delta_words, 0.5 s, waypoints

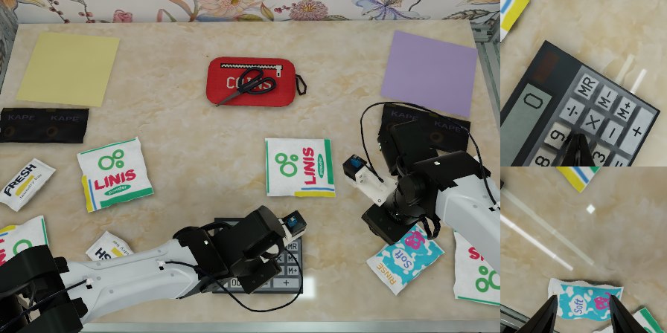R 235 779 260, -3 99 10, 74 -5 67, 51. L 22 830 206, 40 88 24, 52 0 -86, 0. Camera 864, -1 91 42, 100 1 0

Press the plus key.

R right 0 tipaway 0 open 1 L right 21 up 52 near 10 tipaway 4 cw 2 tipright 7
